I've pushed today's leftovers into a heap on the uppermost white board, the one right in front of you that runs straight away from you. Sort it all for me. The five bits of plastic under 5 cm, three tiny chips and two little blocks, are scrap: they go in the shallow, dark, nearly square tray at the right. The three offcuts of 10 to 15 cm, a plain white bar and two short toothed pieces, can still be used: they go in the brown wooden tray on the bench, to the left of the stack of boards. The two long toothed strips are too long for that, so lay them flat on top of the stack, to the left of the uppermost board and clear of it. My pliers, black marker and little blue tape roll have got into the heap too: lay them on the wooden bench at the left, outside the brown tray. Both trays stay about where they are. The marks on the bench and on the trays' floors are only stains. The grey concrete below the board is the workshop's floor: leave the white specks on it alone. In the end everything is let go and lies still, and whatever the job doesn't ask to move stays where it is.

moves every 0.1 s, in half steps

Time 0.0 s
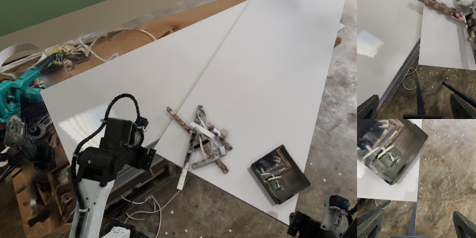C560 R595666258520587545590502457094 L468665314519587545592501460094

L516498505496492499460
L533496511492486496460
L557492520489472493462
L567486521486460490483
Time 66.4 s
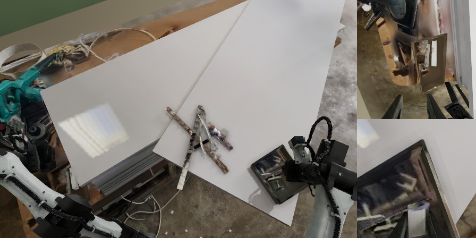C560 R599684304500592538600500501026 L371677301474596512591520537032

R503498501
R502504499
R502508499
R497502499503498501500
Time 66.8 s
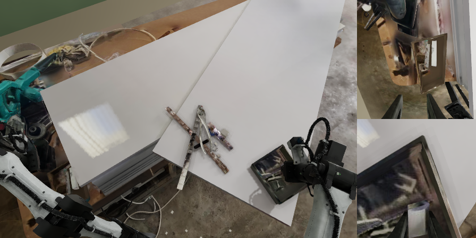C560 R600686304499593537600500501026 L371677301474596512591520537032

R494492502505498503500
R494486500505498503516
R493488498503498503516
R493488498503498503511
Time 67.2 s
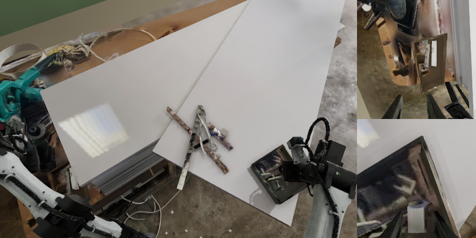C560 R600686304499593537600500501041 L371677301474596512591520537032

R493488498
R495488497
R495486497
R493488498
R493488498
R493488498
R493488498
R493488498
R493488498
R493488498
R493488498
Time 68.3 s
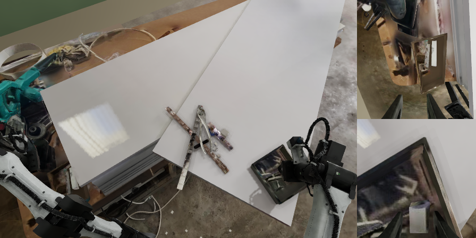C560 R599686305498592538600501501041 L371677301474596512591520537032

R495488497
R497490497
R499492496
R499494496
R499494496
R498494494
R499496496
R498494494
R499496496
R499496496
R499496496
R499496496
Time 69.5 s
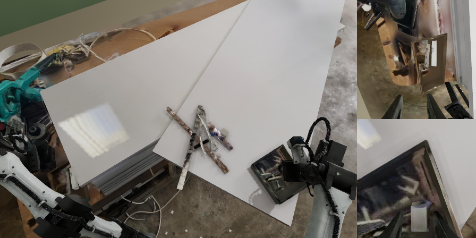C560 R599685305498592539600502502041 L371677301474596512591520537032

R498484494 L526496509502500499512
R498472492501500497500 L551494515504500499512
R500454492505502496500 L577490524505500496507
R499450490506504498500 L589484531510498497500
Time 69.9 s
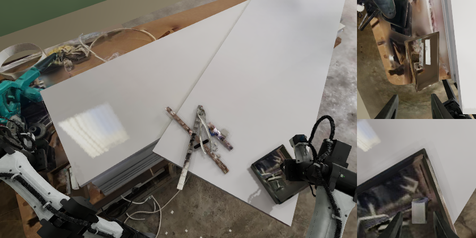C560 R599680305500590543600500502041 L379676303475596514592519535043

R498442486508508498500 L590484533510496497500
R498460488504508499500 L565494521507494496500
R499468477501514502500 L564498522507492496500
R499466471501520504500 L568500523506492494500
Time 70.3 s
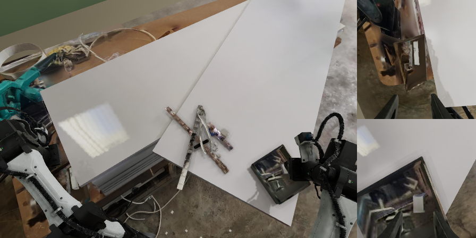C560 R598672304502588547600498500041 L390674307476596517592517535043

R499454465503524503500 L582498529508492493500
R501456468503522501500 L564494524507492496500
R504468467503522501500 L565492519507492496500
R507488462498522501500 L569494520506490494500
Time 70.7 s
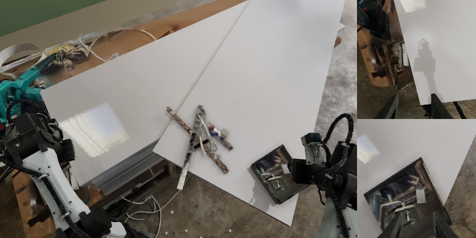C560 R597664300504586551600499494041 L401672311478595521593514535043

R508504458494522502500 L583496524506492494500
R514510471496520499500 L564498518506492494500
R517512474497522499500 L564498516506490494500
R521514473497524499500 L567498519506490494500
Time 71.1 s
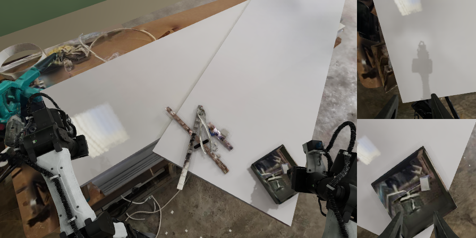C560 R594663294504587549599502488041 L413671315480595525593510535043

R521514466497528499500 L584496526506492494500
R524508476499524496500 L562498518505492494500
R522506470499526496500 L559498515506490494500
R521508466499528496500 L563496514507488496500
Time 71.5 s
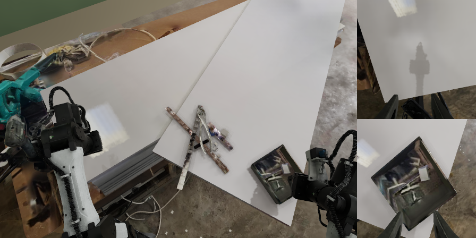C560 R593663288507587549598503481041 L424670319483595528594507534043

R519514454497532497500 L582494520509492495500
R520512464499528496500 L564496516507492496500
R521508466501528496500 L559498513507490496500
R523510468502528493500 L563498514507488496500
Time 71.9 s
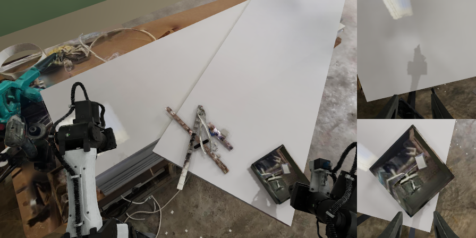C560 R592663280511587548596503472041 L436669321486594531594504533043

R521516460502530493500 L581498517509490495500
R524512469502526493500 L561498512510490497500
R525508473502526493500 L558498511511488496500
R526508475502526493500 L562498512511488496500
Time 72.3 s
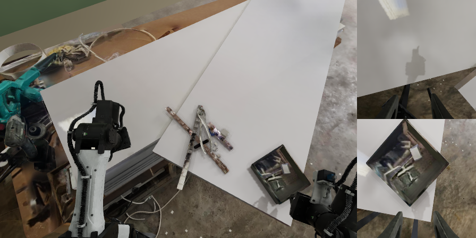C560 R591662274516586549594503465041 L448669322488594533594501533043

R523516468500526494500 L581496517515490495500
R523514474500522494500 L560498519513490496500
R525510480500520494500 L558498519515488495500
R527512485500518494500 L565498519518488497500
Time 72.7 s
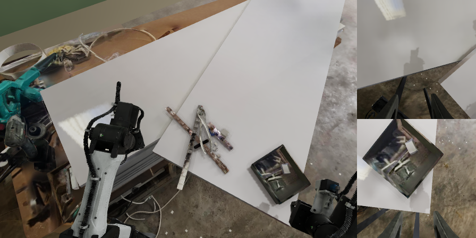C560 R590662268519585549591503460041 L460669322489593535595499532043

R526516483499518496500 L584498520520490496500
R526516488499518496500 L565498521517490495500
R526512496498514494500 L562496523517488495500
R524512503498512494500 L569500525517488495500
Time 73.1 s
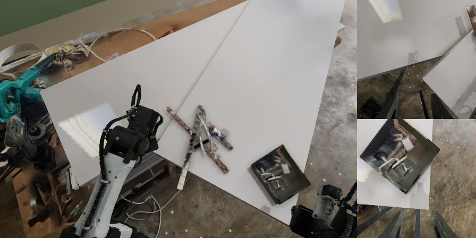C560 R590662266520585549590503457042 L471669321491592539595495532043

R527514506496512495500 L587502525517490495500
R525516507496512495500 L572504528515490495500
R525516507496512495500 L572504534515488495500
R525516507496510495500 L578500536517488495500
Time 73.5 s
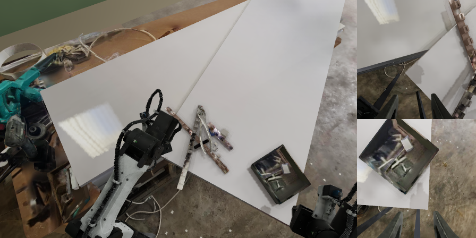C560 R590663266521585549590503456042 L482670320492590542595494531043

R523514505497510497500 L594496533520490491500
R523514505497510497500 L577496532518490492500
R523514507497510497500 L575496533518490492500
R523514507497510497500 L582494533518490492500
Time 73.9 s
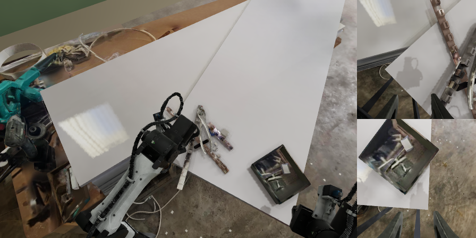C560 R590663266521585549590503456042 L493670320494589546595490531043

R523514507497510497500 L600496531518492492500
R523514507497510497500 L582500529517492493500
R523514507497510497500 L580500529517490493500
R521516506497508497500 L584498526517490493500
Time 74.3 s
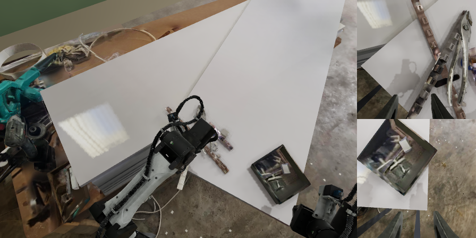C560 R591663266523584549589502455042 L505670321496587550595487530043

R518514505497506497500 L600496525518492492500
R514510504 L580504521515492495500
R509506503 L577508518513492496500
R508506504 L579506519515492495500
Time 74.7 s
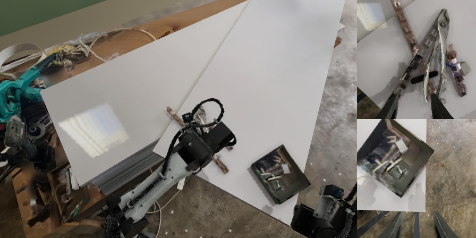C560 R592663266524584548588501453042 L518669322499584554594482529043

R506508505 L591502517515492493500
R505508503 L593510515517494493500
R505508503 L588514514517494493500
R505508503 L584516515518494490500
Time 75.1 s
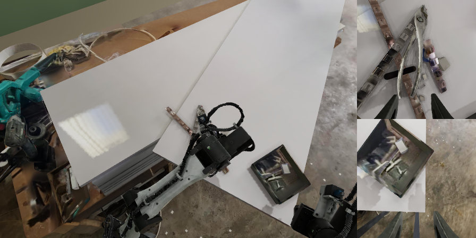C560 R593663266524584548588501453042 L531670322503581559594478527043

R505506503 L591508522520494485500
R505506503 L572506523517494486500
R505506503 L568508523515494489500
R505506503 L563512520514494491500
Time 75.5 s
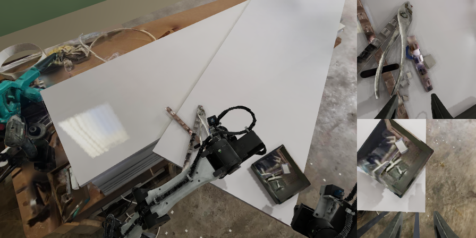C560 R593663266524584548588501453042 L540670323506578562593472525043

R505506503 L562514516512494492500
R505506503 L557520514511496494500
R503506503 L542512512510496493500
R503506503 L528502510512496492500
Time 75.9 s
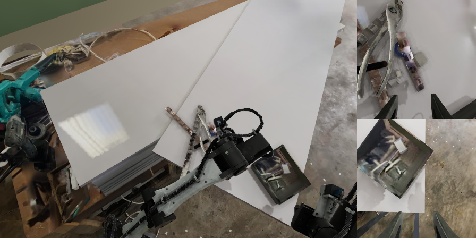C560 R593664266525584548588501453042 L545671323508577564592470524043

L524506511510494493500
L518510511507494496500
L514504510507494496500
L512510513506494498500
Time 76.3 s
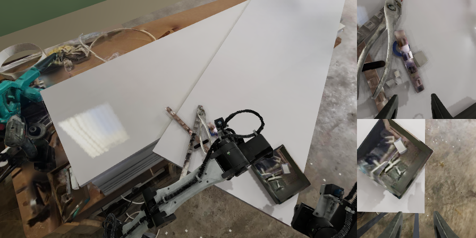C560 R593664266525584548588501453042 L545673323507577564592471525043

L512510513504494499500
L512510513504494499500
L512510513504496499500
L512516511504496501500
L512518511503496503500
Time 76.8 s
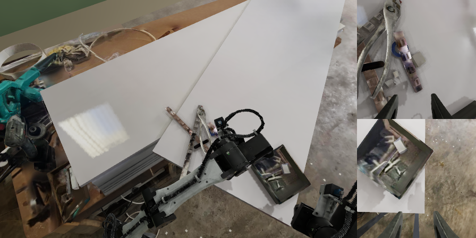C560 R593664267525585547588501453042 L546672323508576564592469525043

L512518511503496503500
L512518511503496501500
L512518511503496501500
L512518511503496501500
L512518511503496503500
L512518511503496503500
L512518511503496501500
L512518511503496501500
L512518511503496503500
L513532521502496506500
L517544533502498508500
L516564543497502516500
L519580548492506521500
L518572545493504519500
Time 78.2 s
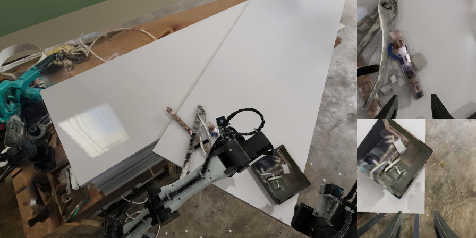C560 R593664267525585547588501453042 L547677327505577563593474524043

L516568539494504514500
L513556527495506512500
L515548527498506507500
L517550528498504507500
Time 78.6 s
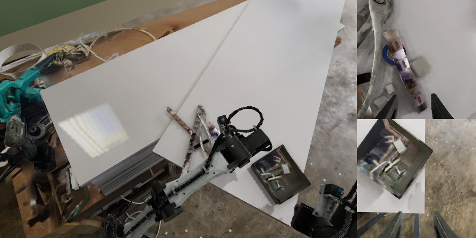C560 R593664267525585547588501453042 L547682330502579561595479523043

L515536527501502502500
L515516527505502494500
L510518520503500497500
L506514513500500500500
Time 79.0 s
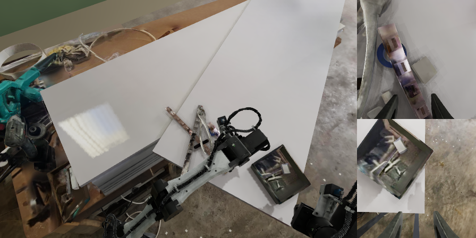C560 R593664267525585547588501453042 L547687331500580560596482523043

L502498508502500499500
L502498506
L499504504
L499504504
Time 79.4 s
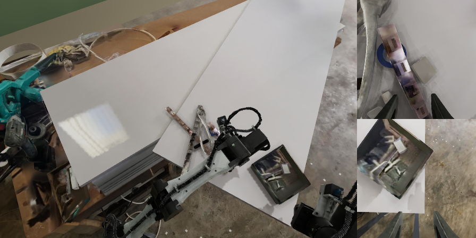C560 R593664267525585547588501453042 L547687331500580560596482523043

L500502506
L502496506
L502496506
L502496506
L502496506
L502496506
L502496506
L502496506
L502496506
L502496506
L502496506
L502496506502500499493
L502496506502500499493
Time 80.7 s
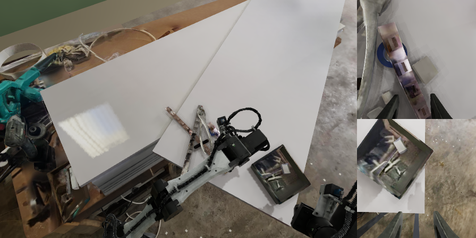C560 R593664267525585547588501453042 L547688331500580560596483523040

L502496506502500499486
L502496506502500499486
L502496506502500499486
L502498506502500499486
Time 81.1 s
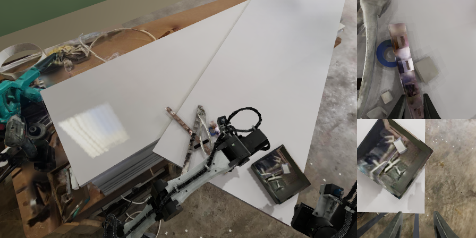C560 R593664267525585547588501453042 L548687331501580560596482523020

L499502504500500500487
L499504504500500500490
L499504504500500500492
L501506502500500500494
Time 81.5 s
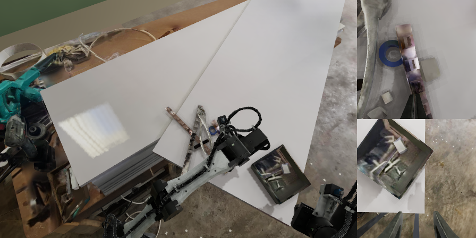C560 R593664267525585547588501453042 L547686331501580561596481523001

L501508502
L501508502
L501508502
L501508502
L504492507503502497500
L508476512510502491500
L510444512518504484500
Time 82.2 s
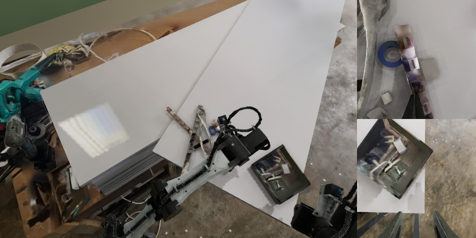C560 R593664267525585547588501453042 L548686331502579561596481522000

L512414513528506475500
L507410510525504480500
L507418508520504485500
L509438508516502491500
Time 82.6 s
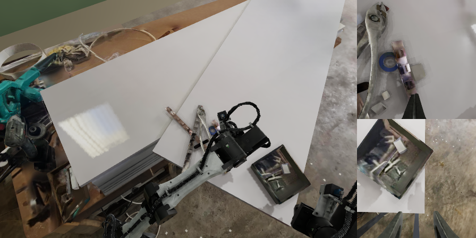C560 R593664267525585547588501453042 L548674332511573568594470517000

L508456504511502496500
L500480500504500501500
L492498496497500503500
L495522497494500508500
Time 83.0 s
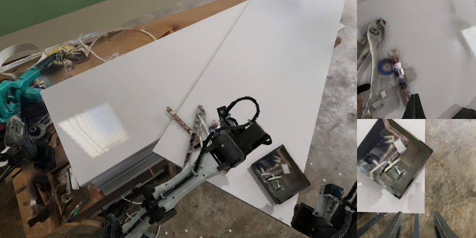C560 R593664267525585547588501453042 L548666332515569570592465515000

L499528496494500508500
L502524499495500506500
L504524499495500506500
L504524499495500506500
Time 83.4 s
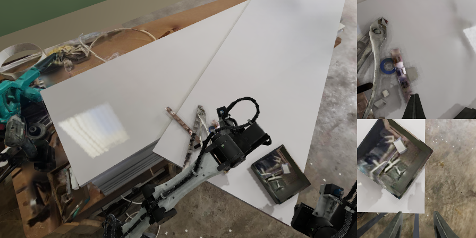C560 R593664267525585547588501453042 L547667332514570570593466515000

L504524499495500506500
L504522501
L506522500
L506520500
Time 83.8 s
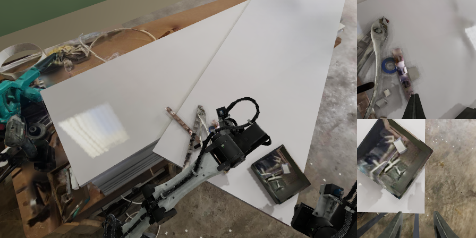C560 R593664267525585547588501453042 L547667332514571570593467515000

L507520502
L509518501
L509518501
L509518501
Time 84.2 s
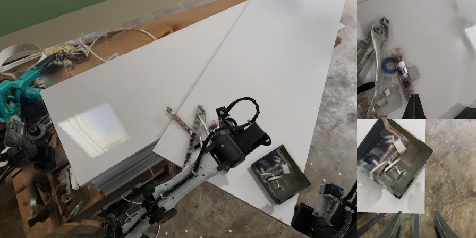C560 R593664267525585547588501453042 L547667332514571570593467515000

L509522503
L509522503
L511522494497504505540
L512524486499508509540
L514526472500516519536
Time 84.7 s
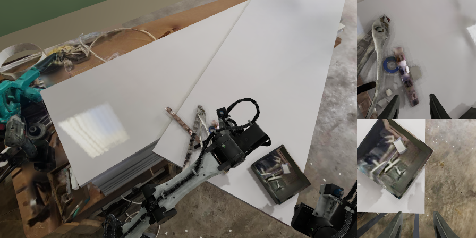C560 R593664267525585547588501453042 L546670331511572568594471515042

L514514464503522522512
L518506457506526527507
L517516455508528537500
L509538482507520536500
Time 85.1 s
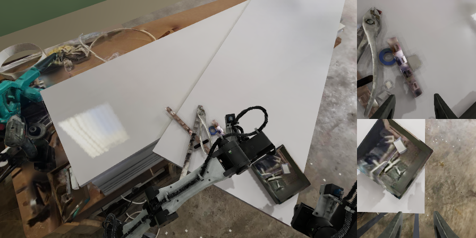C560 R593664267525585547588501453042 L550673326511573567598482503051

L504564511504512532500
L502570527501506525500
L514568538500502515500
L519568555499498509500
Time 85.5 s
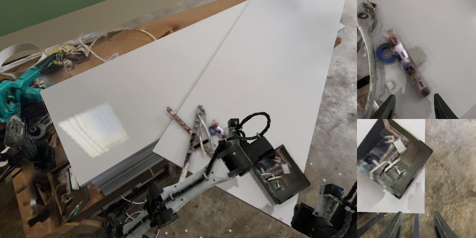C560 R593664267525585547588501453042 L549680326505575566600495498051

L513580555493496513500
L506584546490498516500
L508570531493500511500
L511552522495502504500
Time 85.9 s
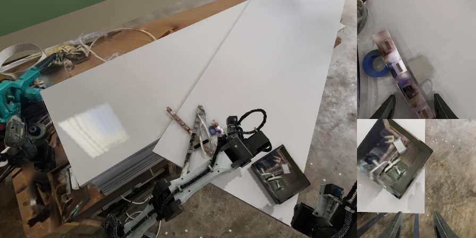C560 R593664267525585547588501453042 L549689333500577564600501500051

L512550517
L507524508498500501500
L498498501497500499500
L499500498
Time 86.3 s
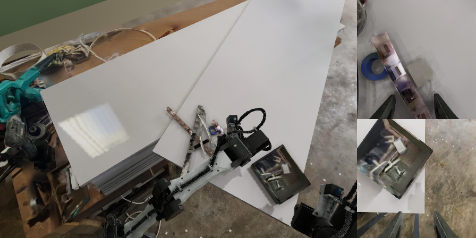C560 R593664267525585547588501453042 L549688334500577564600500500051

hold
hold
L498506501
L498508501
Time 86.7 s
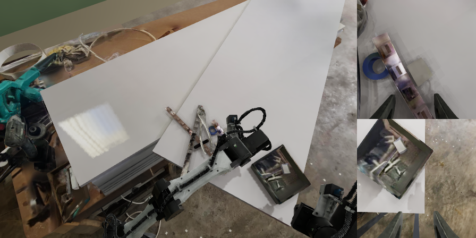C560 R593664267525585547588501453042 L549688333501577564600500499051

L498506501
L498506501
L500506500
L500506500
L500506500
L500508500
L500508500
L500508500
L500508500
L500506500
L500506500500500500493
L500506500500498500493
L500506500500498500486
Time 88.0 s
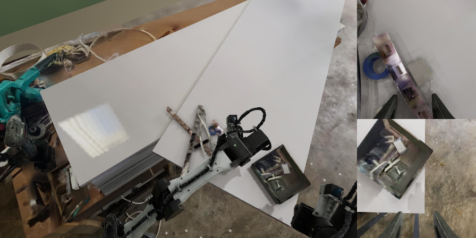C560 R593664267525585547588501453042 L549688333501577564600500499043

L501506502500498500486
L501506502500498500486
L500506500500498500486
L500506500498498501486
